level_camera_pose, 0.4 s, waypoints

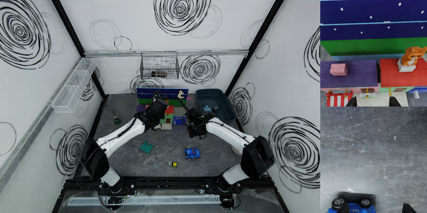R 228 767 412, 10 96 27, 97 -16 20, 57. L -23 632 508, 4 55 83, 100 1 -5, 34. Camera 890, 0 77 64, 100 0 0
R557692353510596527597484520057 L494658377504555583600501495034

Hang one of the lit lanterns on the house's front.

R534696326515599498563492578057 L470659366504561579600504493035
